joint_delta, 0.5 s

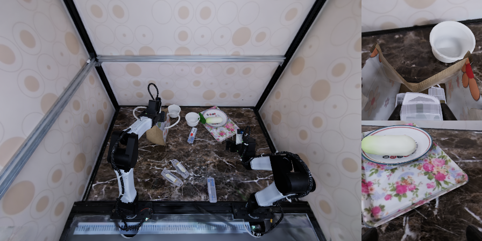R joints 2 91 24 37 0 -1, 386 -283 70, 87 5 -50, 6 -100 1, 95. L joints -13 113 85 -14 -3 -3, 535 201 143, 73 -10 -68, -14 -99 0, 37. Camera -132 73 892, 64 -1 -77, -1 -100 1

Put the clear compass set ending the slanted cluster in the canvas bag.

L500502493499498502512
